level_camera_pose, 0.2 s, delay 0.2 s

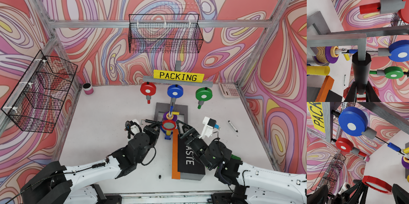R 120 612 367, -52 -2 85, 40 88 26, 91. L 22 657 398, 45 18 87, 16 -98 12, 14. Camera 872, 0 78 63, 100 0 0
R530653342448498585540588526091 L505664349545518587516402512014

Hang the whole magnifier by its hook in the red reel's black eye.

R528651337456497590500600504092 L507656351540501592501400501000
